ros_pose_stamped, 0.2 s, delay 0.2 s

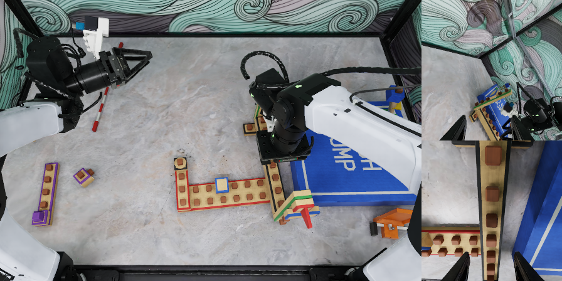R 269 -142 87, 0 0 -100, 12 -99 0, 51. L 446 154 227, 48 -88 -6, -47 -31 83, 51. Camera -3 7 717, 45 0 -89, 0 -100 0
right_pose: {position: {x: 0.2689, y: -0.1417, z: 0.0873}, orientation: {x: 0.998, y: 0.061, z: 0.000, w: 0.001}}
right_gripper: {position: 0.0510}
left_pose: {position: {x: 0.4464, y: 0.1537, z: 0.2269}, orientation: {x: 0.727, y: -0.033, z: 0.356, w: 0.587}}
left_gripper: {position: 0.0511}

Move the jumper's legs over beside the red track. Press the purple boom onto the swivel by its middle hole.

right_pose: {position: {x: 0.2547, y: -0.1450, z: 0.1326}, orientation: {x: 0.988, y: 0.152, z: 0.011, w: -0.031}}
right_gripper: {position: 0.0515}
left_pose: {position: {x: 0.4720, y: 0.2068, z: 0.2351}, orientation: {x: 0.790, y: 0.051, z: 0.384, w: 0.476}}
left_gripper: {position: 0.0516}
